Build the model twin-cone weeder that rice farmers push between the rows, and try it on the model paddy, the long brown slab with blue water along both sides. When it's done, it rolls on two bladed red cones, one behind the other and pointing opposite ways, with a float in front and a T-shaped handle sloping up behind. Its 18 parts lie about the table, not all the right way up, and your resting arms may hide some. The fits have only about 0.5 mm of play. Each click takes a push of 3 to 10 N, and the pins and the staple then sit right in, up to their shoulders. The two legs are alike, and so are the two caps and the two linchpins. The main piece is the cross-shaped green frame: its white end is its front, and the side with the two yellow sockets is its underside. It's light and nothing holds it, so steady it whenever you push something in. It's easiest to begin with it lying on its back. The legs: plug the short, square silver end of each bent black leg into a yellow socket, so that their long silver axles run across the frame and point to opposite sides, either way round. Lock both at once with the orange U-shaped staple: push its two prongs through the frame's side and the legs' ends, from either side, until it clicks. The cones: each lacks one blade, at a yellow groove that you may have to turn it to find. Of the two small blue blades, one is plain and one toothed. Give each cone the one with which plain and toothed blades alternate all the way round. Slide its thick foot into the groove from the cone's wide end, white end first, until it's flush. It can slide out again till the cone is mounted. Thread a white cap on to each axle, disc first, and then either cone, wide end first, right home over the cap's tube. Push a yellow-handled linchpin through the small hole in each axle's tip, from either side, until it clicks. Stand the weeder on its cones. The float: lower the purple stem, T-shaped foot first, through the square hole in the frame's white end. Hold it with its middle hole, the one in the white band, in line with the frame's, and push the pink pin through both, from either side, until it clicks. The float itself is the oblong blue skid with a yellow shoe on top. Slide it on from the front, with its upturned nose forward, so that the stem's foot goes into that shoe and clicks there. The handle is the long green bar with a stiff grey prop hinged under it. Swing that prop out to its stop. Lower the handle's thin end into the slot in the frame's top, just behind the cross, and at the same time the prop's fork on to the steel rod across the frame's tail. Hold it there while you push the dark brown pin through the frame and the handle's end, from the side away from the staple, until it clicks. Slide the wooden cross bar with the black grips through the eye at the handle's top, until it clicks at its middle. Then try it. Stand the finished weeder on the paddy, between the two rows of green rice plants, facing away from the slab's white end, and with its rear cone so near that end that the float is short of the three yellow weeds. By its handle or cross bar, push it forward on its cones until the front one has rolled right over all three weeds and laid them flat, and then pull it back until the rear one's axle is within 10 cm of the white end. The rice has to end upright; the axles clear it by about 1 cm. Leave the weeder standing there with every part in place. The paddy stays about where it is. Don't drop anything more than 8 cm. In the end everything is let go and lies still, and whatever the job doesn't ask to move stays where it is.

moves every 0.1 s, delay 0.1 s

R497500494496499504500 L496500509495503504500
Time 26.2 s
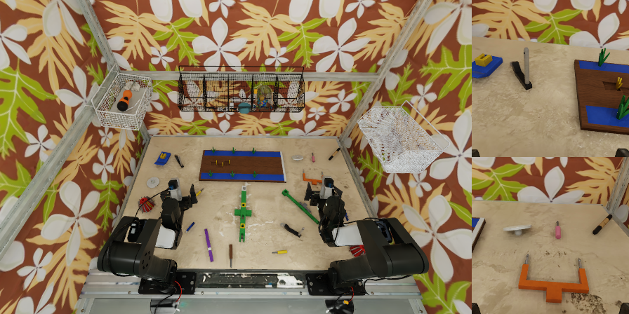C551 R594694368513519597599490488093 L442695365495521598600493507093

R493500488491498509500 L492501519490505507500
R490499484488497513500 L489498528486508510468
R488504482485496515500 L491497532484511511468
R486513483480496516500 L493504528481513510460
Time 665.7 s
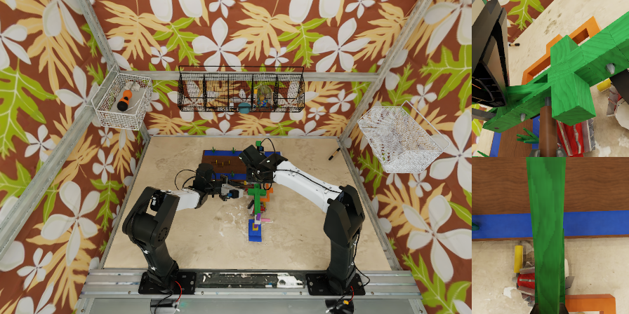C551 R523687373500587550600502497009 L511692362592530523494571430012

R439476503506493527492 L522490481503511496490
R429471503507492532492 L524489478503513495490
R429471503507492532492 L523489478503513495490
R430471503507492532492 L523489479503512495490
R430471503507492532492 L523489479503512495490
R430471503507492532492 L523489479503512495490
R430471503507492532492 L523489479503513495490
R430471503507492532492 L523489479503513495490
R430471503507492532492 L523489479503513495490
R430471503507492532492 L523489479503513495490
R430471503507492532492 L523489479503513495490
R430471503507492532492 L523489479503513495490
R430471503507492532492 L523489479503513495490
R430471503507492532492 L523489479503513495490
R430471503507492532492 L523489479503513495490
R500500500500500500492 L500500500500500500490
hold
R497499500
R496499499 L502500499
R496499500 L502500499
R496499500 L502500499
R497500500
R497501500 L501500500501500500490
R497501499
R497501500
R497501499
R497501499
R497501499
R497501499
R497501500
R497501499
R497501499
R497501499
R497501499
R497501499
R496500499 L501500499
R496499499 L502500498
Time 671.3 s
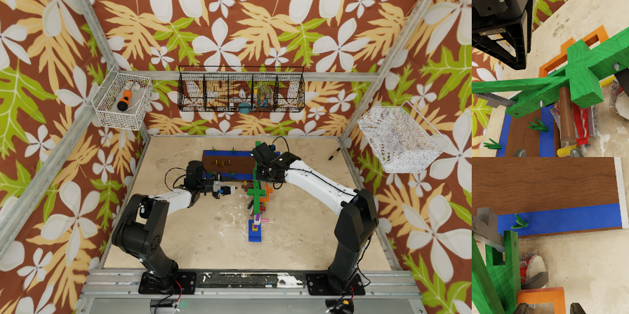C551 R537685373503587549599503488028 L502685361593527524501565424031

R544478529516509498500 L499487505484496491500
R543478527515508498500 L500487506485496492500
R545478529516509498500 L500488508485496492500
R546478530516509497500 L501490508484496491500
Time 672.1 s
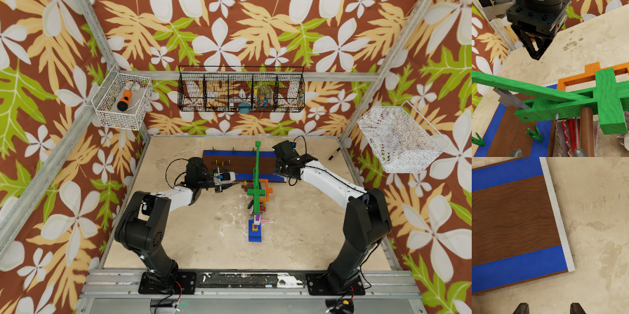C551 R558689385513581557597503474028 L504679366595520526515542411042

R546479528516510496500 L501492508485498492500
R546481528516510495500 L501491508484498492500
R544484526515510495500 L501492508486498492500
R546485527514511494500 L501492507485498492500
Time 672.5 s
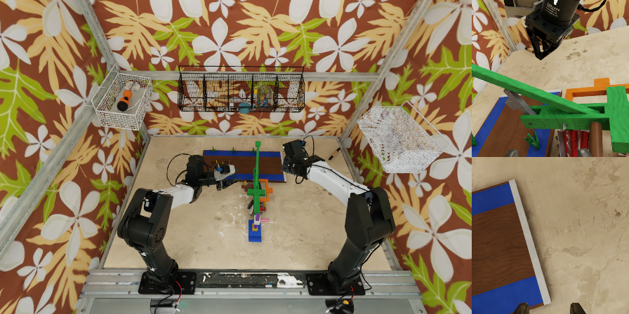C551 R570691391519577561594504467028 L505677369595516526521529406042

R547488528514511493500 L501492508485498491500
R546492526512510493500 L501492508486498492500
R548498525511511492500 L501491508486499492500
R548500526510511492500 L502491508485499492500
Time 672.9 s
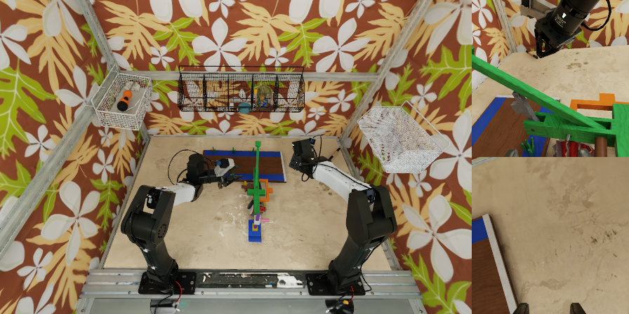C551 R580692397525572565591505460028 L506676371596512526524514404042

R546498525511511493500 L502492508486499492500
R548498525511512492500 L502493507485499492500
R549498525511512492500 L502493507485500492500
R547498524510512492500 L502493507486500492500
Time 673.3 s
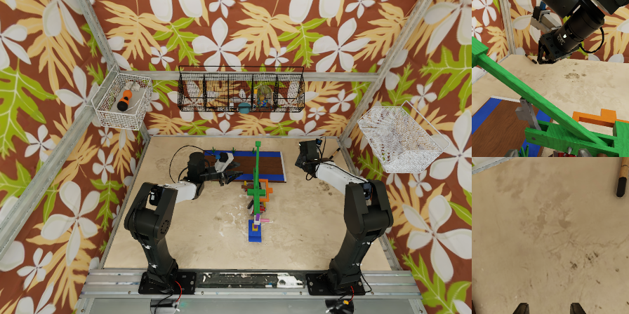C551 R591697403533568566588504452028 L507674374596509526526499403042

R549499524510512492500 L503492507486500492500
R550497525511512491500 L502493507485500492500
R548494526512512491500 L503493507486501492500
R549493527512513491500 L502493508486501492500
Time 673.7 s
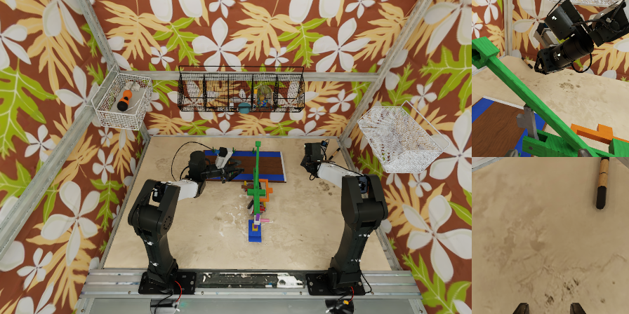C551 R602705407541565564584501445028 L508672377597504525526485405042

R549491529512513491500 L502494508486501493500
R549489529513513491500 L502493507486501493500
R549493527512513491500 L503493508485501492500
R548497524511513491500 L503494508485501492500
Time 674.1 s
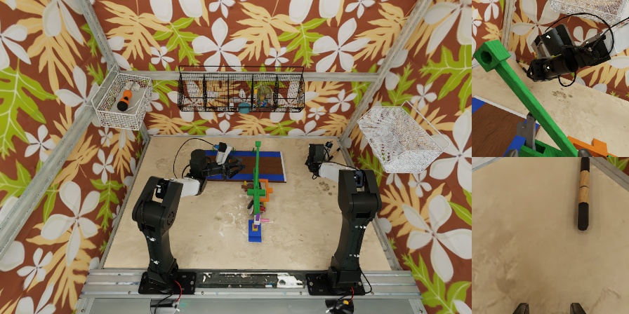C551 R613711414549561563579501438028 L509671379597501524523470407042

R542496522510511491500 L503495508486501493500
R532488516509509492500 L503494508485502492500
R523479511509507493500 L503493510483502491500
R518473510509506494500 L503494511481503491500
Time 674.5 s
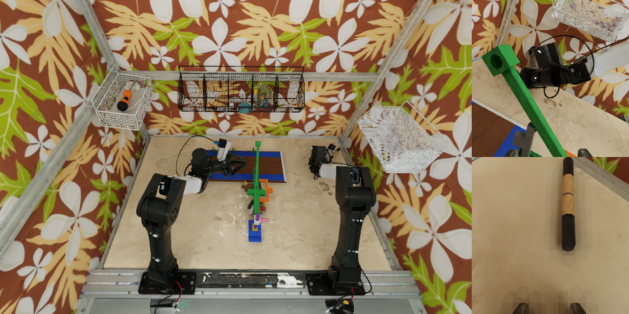C551 R619717417554558561575500434028 L511670382597496523519455413042

R517473509508505494500 L503494511480503491500
R517475508507505494500 L504494511479504491500
R517476507507505495500 L504494511479504490500
R517476506507505495500 L504496511480504491500
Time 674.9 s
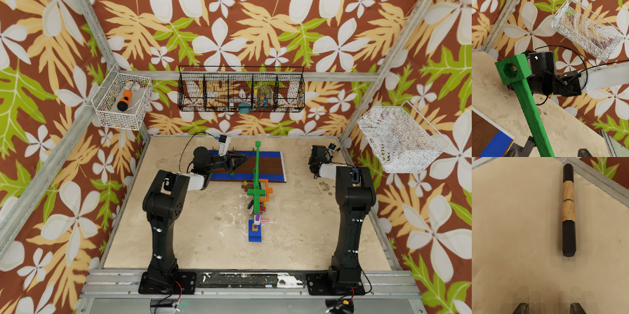C551 R619716417554557562575500434028 L513668386598492521511438422042

R516476506506505495500 L503497509482503492500
R516477506506505495500 L502497508484503493500
R516477506506505495500 L502497508485503494500
R516477506506505495500 L502499509486504494500
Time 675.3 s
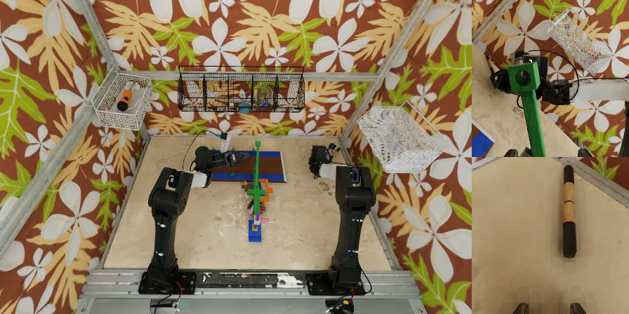C551 R619716418554557562575501434028 L514668389598488518503426433042

R517477506506505495500 L501501508486504494500
R516477506506505495500 L500502505490502496500
R515479505506505496500 L499501502493501498500
R513482504505504496500 L498499501497500499500
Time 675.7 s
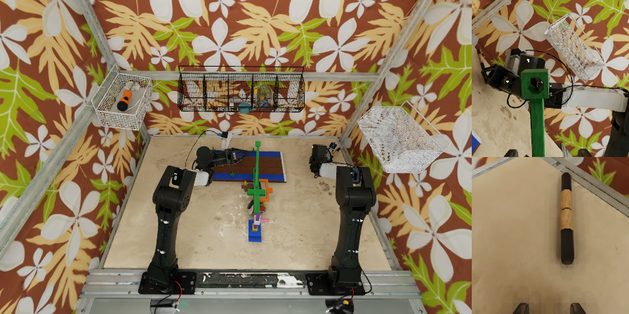C551 R620715418555555562575501433028 L515669391598485517498419442042

R512483503505504496500 L498499501
R512483503504504496500 L498499501
R512483503504504497500 L498499502
R511484503504504497500 L498499502
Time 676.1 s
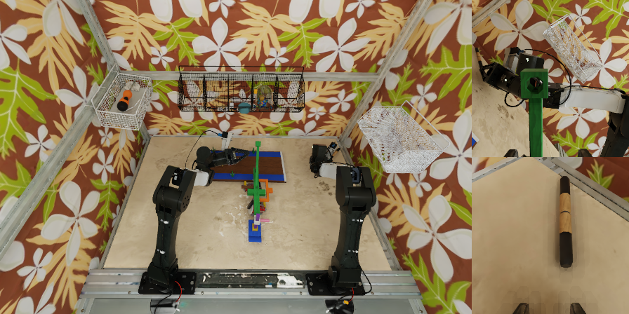C551 R621714418556555562574501433028 L515669390598485516497418443042

R511484503504504497500 L498500502
R511485503504504497500 L498500502
R511485503504503497500 L498500502
R511485503504503497500 L498500502
R511485503504503497500 L498500502
R511485503504503497500 L498500502
R511485503504503497500 L499500502
R509486503504503497500 L499500502
R506487503503503498500 L499500502
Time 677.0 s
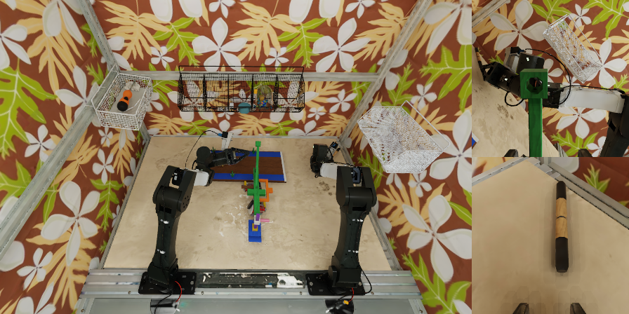C551 R623713418558553562573500432028 L515668391598485516497418443042

R502490502 L499500501
R501493501 L498500501
R500496500 L498500501
R500496500 L499500501
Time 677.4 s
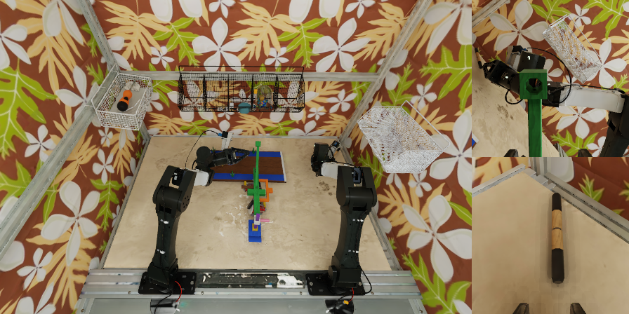C551 R624711419559551562572500431028 L515668391598485516497418443042

R500496500
R500496500
R500496500 L498500501
R499496500 L499500501
R499496500
R501498502
R503500503 L498500501
R505503504 L499501501
R506506503 L499500501
R506511503
R505515504
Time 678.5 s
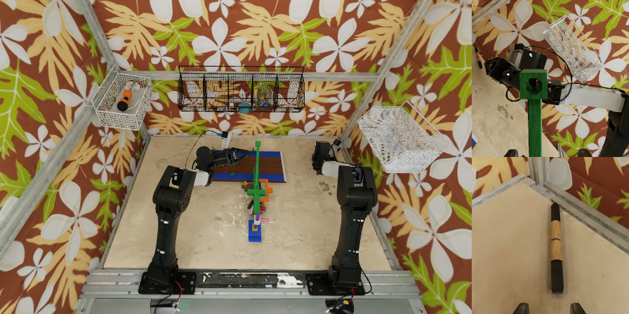C551 R625709420560550563571502430028 L515668391598485516497418443042

R504517505
R504516505
R504515505
R504514506
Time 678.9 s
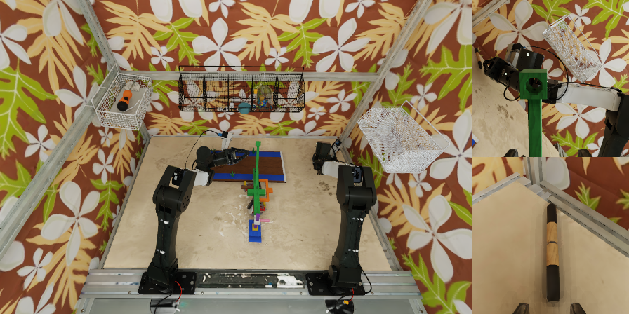C551 R628711421561550562571501429028 L515668391598485516497418443042

R504515506
R502515506
R502516506
R502516507499498501500
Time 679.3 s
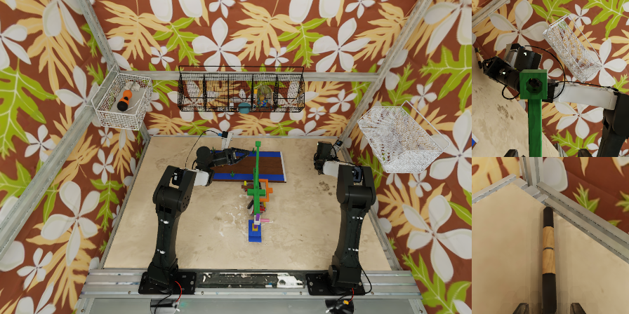C551 R630713423562550561570500429028 L515668391597485516497418443042

R501515506
R501515506499498502500
R501515506499497502500
R500514505499497502500
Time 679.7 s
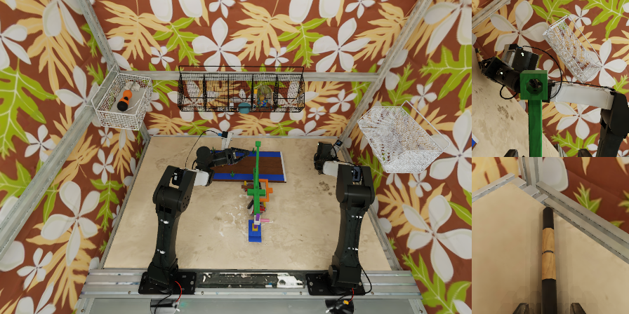C551 R631714424562549561570501429028 L515668391597485517497418443042

R501515505499497501500
R501516506498498501500
R500515506498498501500
R499516504498498502500
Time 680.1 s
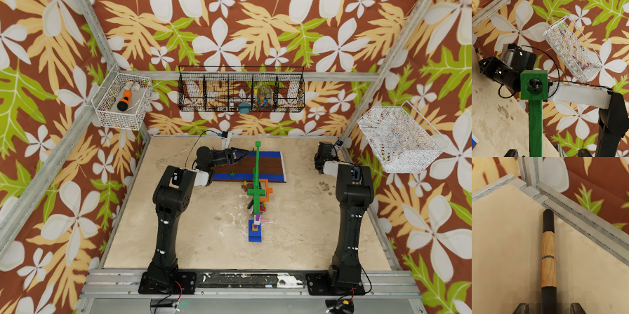C551 R632715426562549562570501429028 L515668391597485517497418443042

R499518502498498502500
R499520501498498502500
R498522501498498502500
R498518501498497502500
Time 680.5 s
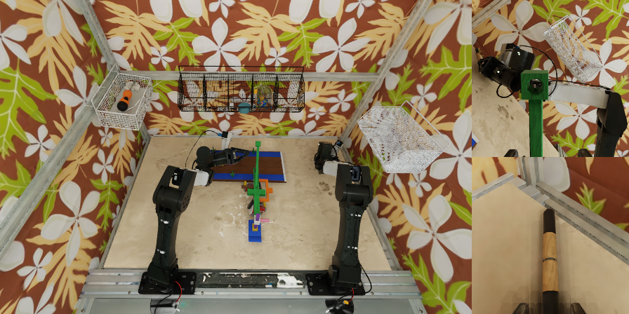C551 R632718426562549561570500429028 L515668391597485517497418443042

R497514502499497502500
R497512502499497502500
R497512501
R497512501
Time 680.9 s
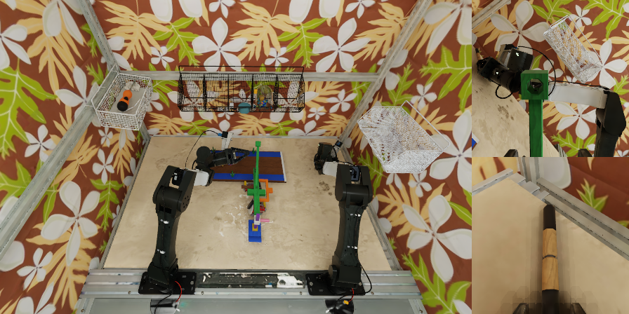C551 R632718426561549562571501429028 L515668391597485517497418443042

R497512501
R497512500
R497512500
R497512500
R497512500
R497512500
R498512500
R499511499
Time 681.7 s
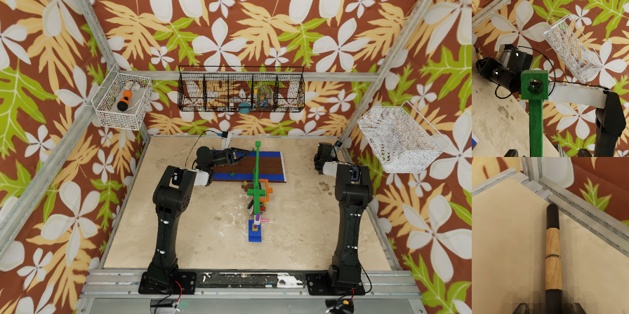C551 R632718427560550563572502430028 L515668391597485517497418443042

R499509498
R499510498
R499510497
R499509497
R499510497
R499510497
R499510497
R499510497
R499510497
R499509497
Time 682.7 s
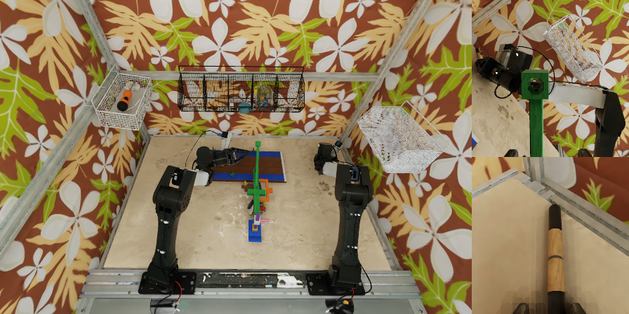C551 R632718427560549563572502430028 L515669391597485517497418443042

R499509497
R499509497
R496507499499500501472 L509501501
R494504502500499501472 L517503503500500501500
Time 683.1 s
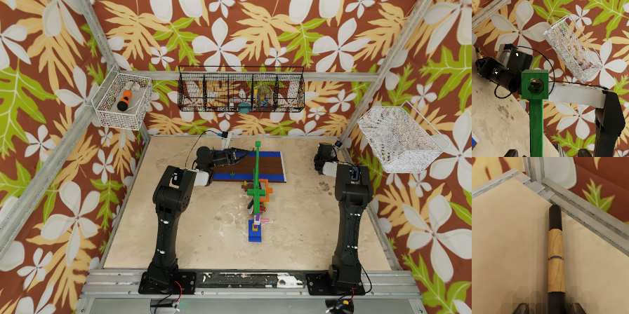C551 R632718427560549563572502430011 L515669391597485517497418443042

R493504502500499502489 L523504505
R493505501499499501490 L529504506500500502500
R494496501499499501490 L526504508
R495488500 L522507510
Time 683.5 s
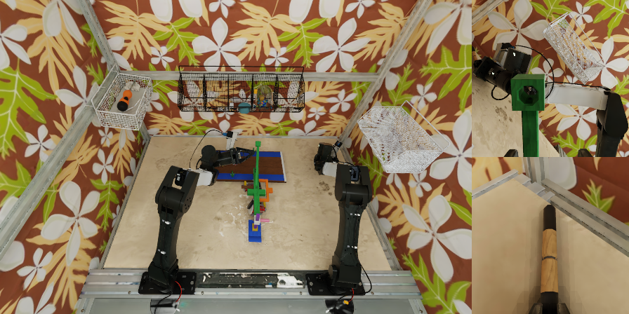C551 R632718427560549564572503430011 L522667390598486516498419442042

R492480499498497501490 L517510510
R489472498497494501490 L515511510
R482468495493488500490 L511510508
R476465494490482498490 L507508507
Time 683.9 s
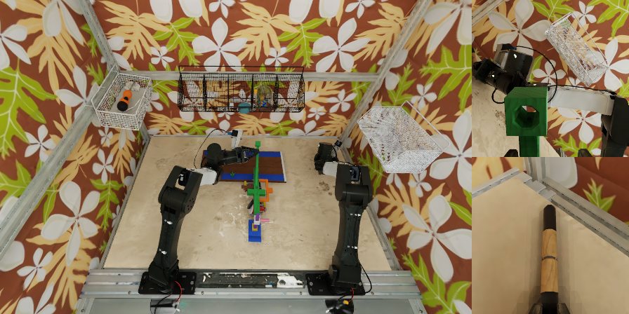C551 R631718427557552564574501433011 L526668392598487517499418443042

R473464492490478497490 L505508506499500501460
R472463492491476496490 L504507505499500500460
R471463492492475496490 L504506505500500500480
R471463493492475495490 L504506504500500500489
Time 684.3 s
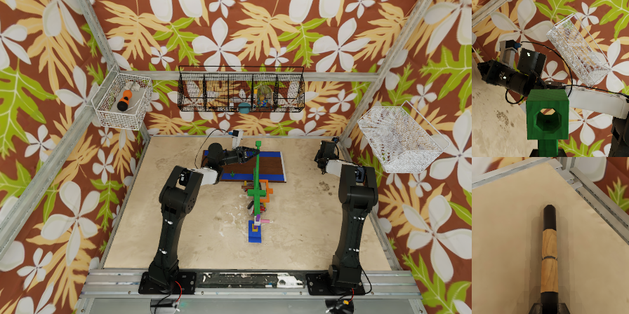C551 R624713424544559568587492451011 L526668393597487518500417444012

R471464493493474495490 L504507502501501501489
R471464492494474495490 L504508502500501501489
R471465490495474495490 L504507502
R471465489495474495490 L504507502
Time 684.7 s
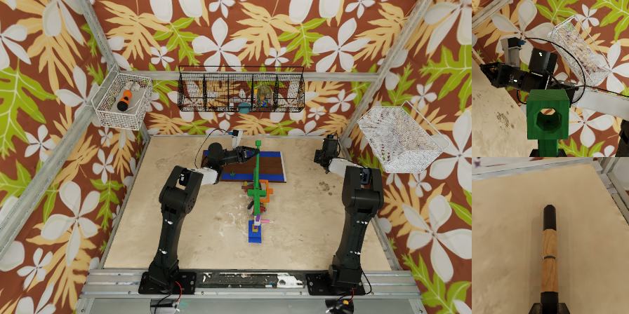C551 R617709422529564571595486474011 L526668393597487518500418443012

R471465489496473495490 L504507502
R472465489497473496490 L504507501
R472465488497473496490 L504507501
R473466487498473496490 L504507501
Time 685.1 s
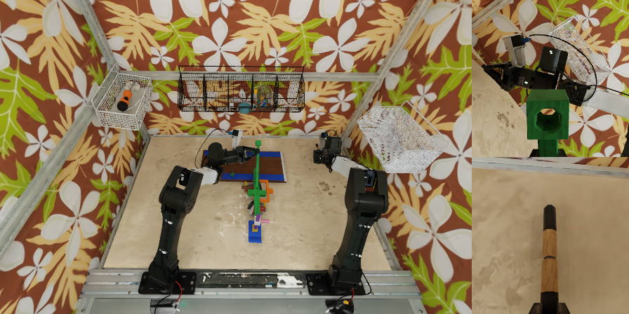C551 R610704420513568572598482500011 L526668393597487518500418443012

R472465487499473496490 L504507501
R472463488501473496490 L504507501
R472461488502473497490 L504507501
R472459489503473497490 L504507501
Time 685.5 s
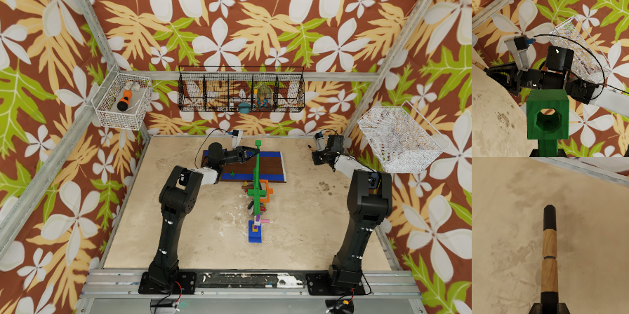C551 R603702417497572570595480525011 L526668393597487518500418443012

R472457490505473497490 L504507501
R472454491506473497490 L503507500
R471453490507472498490 L502507500
R471452490508472499490 L501507500
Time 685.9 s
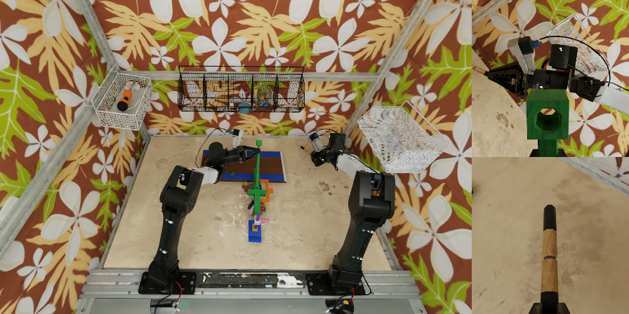C551 R596698414481572566585479548011 L527668393598487517499418443011

R471453489509473499490 L501507500
R471455487509473500490 L501507500
R470455487510473500490 L501507500
R470454487510473500490 L501507500
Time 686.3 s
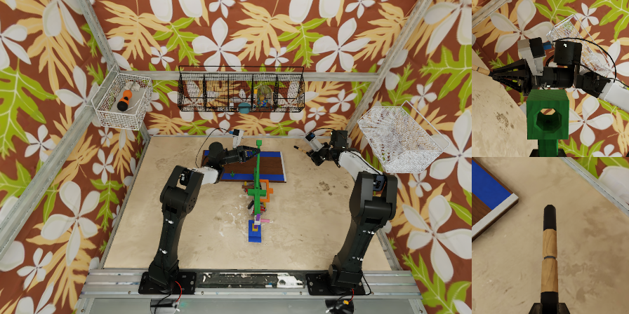C551 R589694412465570562571477566011 L527668393598487517499418443011

R470454486511473501490 L501507500
R469454485511473502490 L501507500
R469457483512474502490 L501506500
R469458483512474503490 L501506500
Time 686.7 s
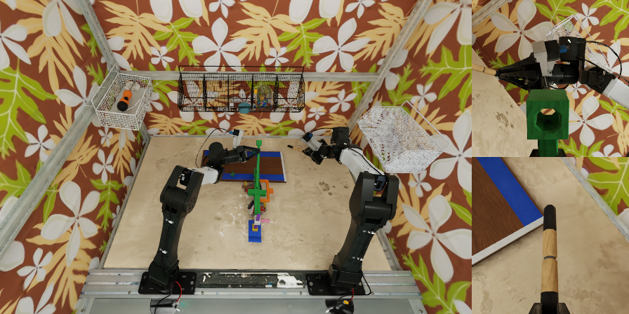C551 R583688410451566557554472579011 L527668393598487517499417444011

R468459482512474503490 L501506500
R467457483513474504490 L501506500
R466459483514475505490 L501506500
R467464481513475505490 L501506500
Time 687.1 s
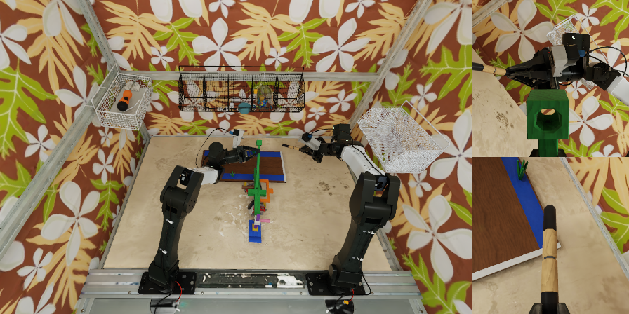C551 R577681408438559551537464586011 L527668393598487517499417444011

R467467480512476506490 L501506500
R465465481513476506490 L501506500
R463467481513476507490 L501506500
R463470480513476508490 L501506500
